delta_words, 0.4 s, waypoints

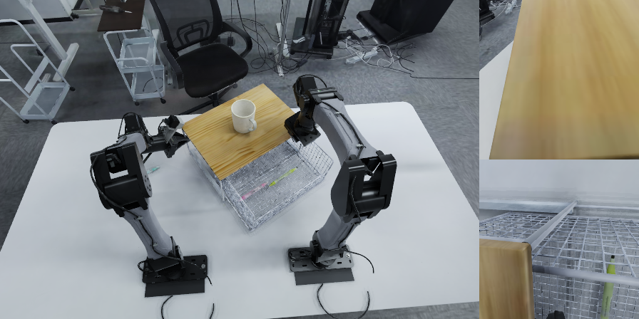R 183 688 500, -3 97 23, 56 21 -80, 0. L -207 749 547, 76 44 48, 52 2 -85, 6. Camera 854, -1 85 52, 100 1 0

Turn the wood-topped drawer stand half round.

R up 4 away 58 tipaway 4 ccw 25 tipright 7 L right 35 down 1 near 117 tipnear 1 cw 4 tipright 2 close 4
